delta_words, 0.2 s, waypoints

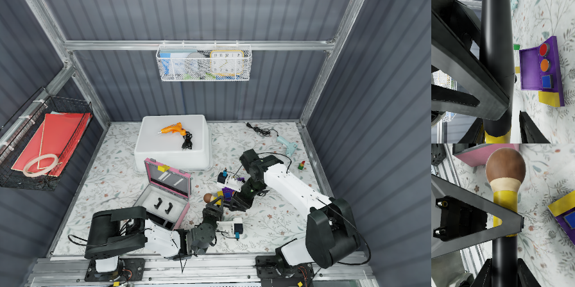R 61 741 313, -51 84 -20, 34 41 85, 24. L 15 752 332, 41 14 90, 1 99 -16, 35. Camera 867, -1 77 64, 100 1 0

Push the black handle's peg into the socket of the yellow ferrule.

R right 3 down 2 away 4 cw 1 tipright 1 close 24 L right 7 up 1 near 2 tipaway 1 cw 4 close 1
